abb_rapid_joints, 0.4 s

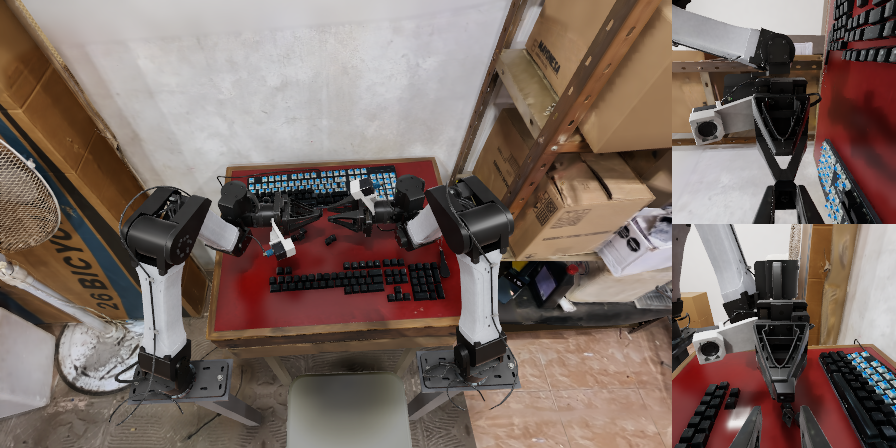R joints 18 121 47 71 -72 -2, 340 -30 121, 1 100 -1, 100 -1 -2, 28. L joints -21 123 50 73 71 90, 339 14 121, -2 -100 0, 0 0 -100, 16. Camera -164 -28 853, 54 -1 -84, -4 -100 -1
T_ROB_R: MoveAbsJ [18.1,120.7,47.2,71.3,-71.6,-1.7], vmax, fine, tool0;
T_ROB_R: g_MoveTo 28.0;
T_ROB_L: MoveAbsJ [-20.5,122.8,49.6,72.8,70.6,89.8], vmax, fine, tool0;
T_ROB_L: g_MoveTo 15.8;

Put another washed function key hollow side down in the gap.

T_ROB_R: MoveAbsJ [19.4,122.7,49.7,71.8,-71.6,-1.9], vmax, fine, tool0;
T_ROB_R: g_MoveTo 27.4;
T_ROB_L: g_MoveTo 12.7;
